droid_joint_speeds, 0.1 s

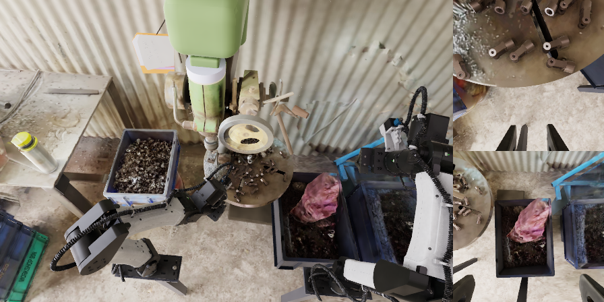R joints -13 76 98 -83 -7 -10, 276 -351 308, 49 2 -87, 0 -100 -2, 94. L joints -47 77 33 -14 -8 -12, 225 100 44, 46 -30 -84, -55 -83 -1, 28. Camera -131 46 929, 55 4 -83, 8 -100 1

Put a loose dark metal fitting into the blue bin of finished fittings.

[0.00, 0.00, 0.00, 0.00, 0.00, 0.00, 0.00, -0.06, 0.31, 0.20, 0.21, 0.03, 0.06, 0.70]
